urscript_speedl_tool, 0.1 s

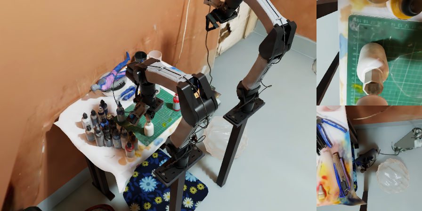R 248 716 1132, -30 90 33, 74 0 67, 92. L -37 903 771, 1 100 0, -81 1 59, 25. Camera 1018, 0 74 67, 100 0 0

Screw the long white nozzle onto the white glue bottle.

speedl(in_tool([0.000, 0.000, 0.000, 0.00, 0.00, 0.00]), a=5) # right
rq_move(0) # right
speedl(in_tool([-0.001, -0.001, 0.018, -0.09, 0.01, 0.02]), a=5) # left
rq_move(216) # left
